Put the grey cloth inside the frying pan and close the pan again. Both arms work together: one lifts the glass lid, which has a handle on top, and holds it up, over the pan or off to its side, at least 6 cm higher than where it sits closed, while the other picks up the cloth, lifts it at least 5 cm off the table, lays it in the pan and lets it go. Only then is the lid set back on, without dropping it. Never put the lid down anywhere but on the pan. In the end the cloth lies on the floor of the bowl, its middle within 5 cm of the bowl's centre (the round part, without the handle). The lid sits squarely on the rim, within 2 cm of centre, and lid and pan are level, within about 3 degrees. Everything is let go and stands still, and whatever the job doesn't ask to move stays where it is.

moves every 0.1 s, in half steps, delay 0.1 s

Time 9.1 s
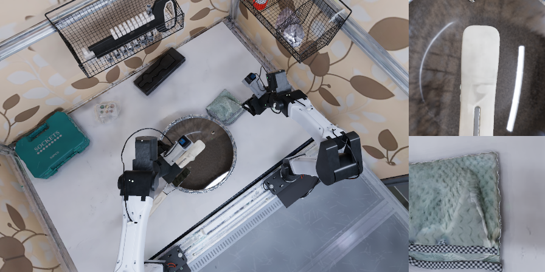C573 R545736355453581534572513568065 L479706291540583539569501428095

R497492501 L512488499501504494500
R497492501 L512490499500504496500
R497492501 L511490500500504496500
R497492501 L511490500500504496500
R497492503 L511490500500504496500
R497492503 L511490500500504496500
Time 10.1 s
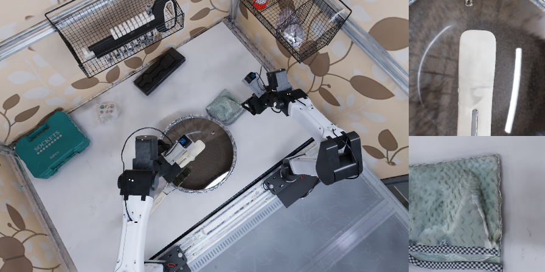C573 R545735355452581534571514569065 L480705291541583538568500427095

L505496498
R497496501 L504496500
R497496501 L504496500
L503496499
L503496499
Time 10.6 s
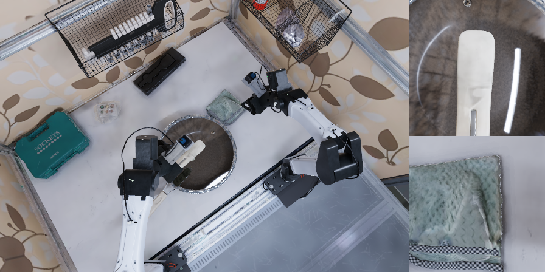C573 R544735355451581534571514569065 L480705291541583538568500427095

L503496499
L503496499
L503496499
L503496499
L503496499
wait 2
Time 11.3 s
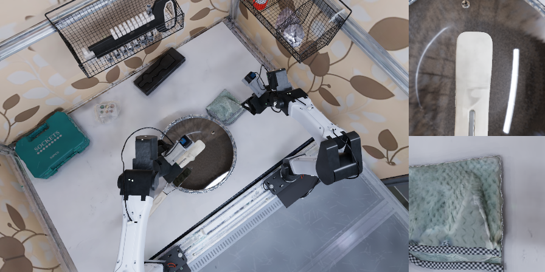C573 R544735355451581533571514569065 L480705290542582538568499426095

hold
hold
L509520510500500500477
L515538520502500501477
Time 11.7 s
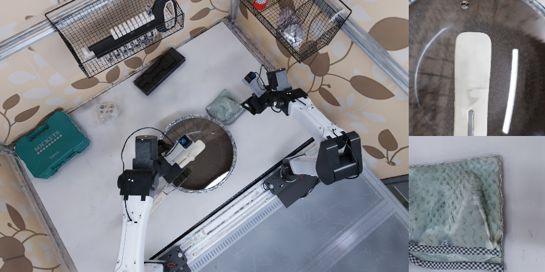C573 R544735355451581533571514569065 L480705290542582538567499426090

L525562533502500501487
L527576538
L521570540
L517558540504496502500
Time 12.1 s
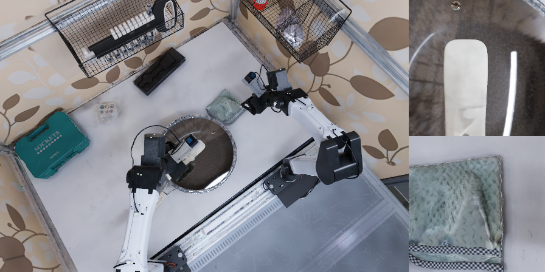C573 R544735355451581533571514569065 L485713293544583535565498424073

L512546536505494502500
L509542533505494502500
L508542526503494503500
L502534521503492503500
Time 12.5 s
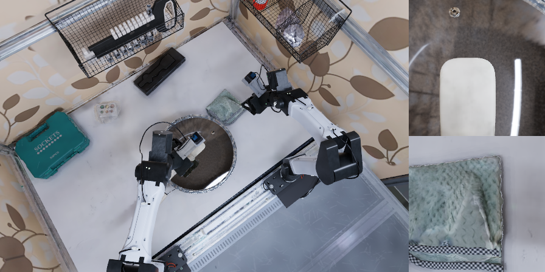C573 R544735355451581533571514569065 L488719297545582536564498423073

L501532518503492503500
L498530514503492503500
L501530513500494504500
L501532513500494504500
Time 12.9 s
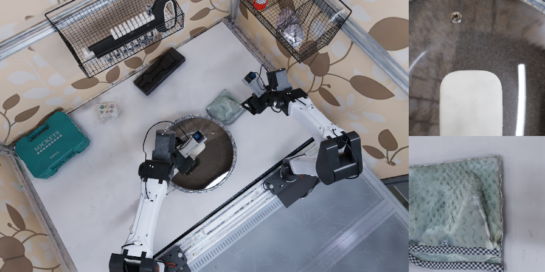C573 R544735355451581533571514569065 L490721299545581537565499424073

L501532513500494504500
L498528510500494504500
L495524506500494504500
L493522506500494504500
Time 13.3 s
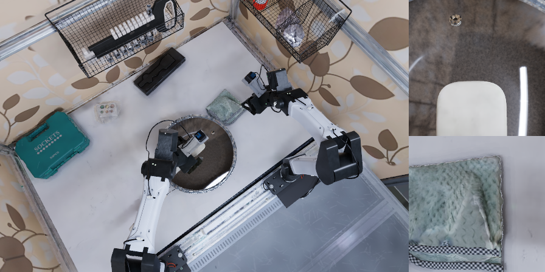C573 R544735355451581533571514569065 L491723300545581537564499424073

L492520503500494504500
L492520503498494504500
L493520501498494505500
L493520501498494504500
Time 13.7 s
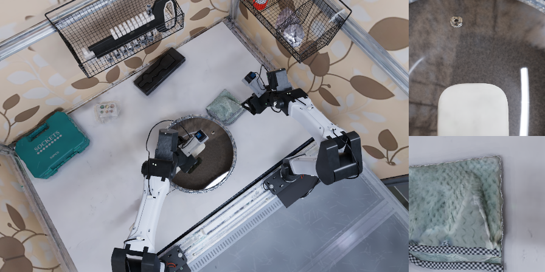C573 R544735355451581533571514569065 L491723301545581537565499424073

L493520501498494504500
L490518502498494504500
L491518500498494504500
L491518500498494504500
L491518500498494504500
L491518500498494504500
L491518500498494504500
L492516503500494504500
L494510504500496504500
L496504505
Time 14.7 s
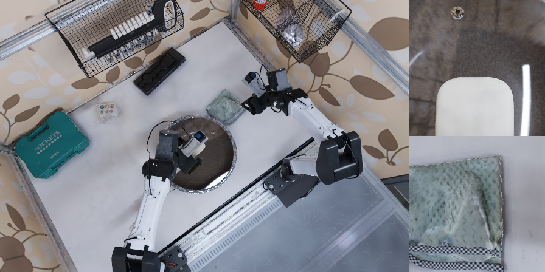C573 R544735355451581533571514569065 L490725300544582537566499425073

hold
hold
hold
L501500503500498500460
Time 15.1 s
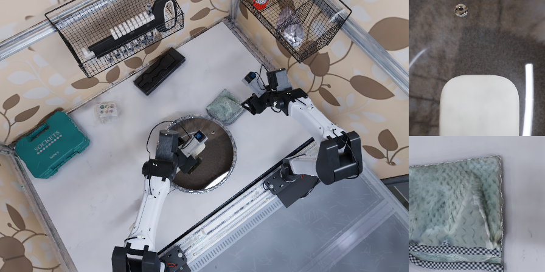C573 R544735355451581533571514569065 L490726301543582537566499425073

L501500503500498500460
L501498503502500501460
L501498503502500501463
L501498503502500501463
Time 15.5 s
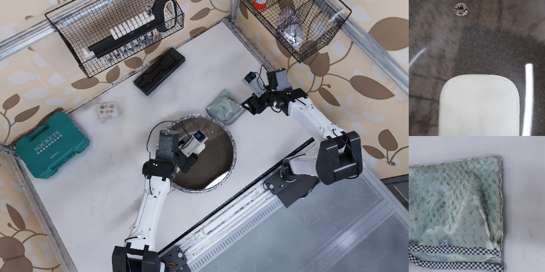C573 R544735355451581533571514569065 L490726301543582537567499426038

L501498503502500501463
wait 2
R488514512 L504470506510502498490
R478526525 L508440512520502494490
R469536539 L510410513528504491490
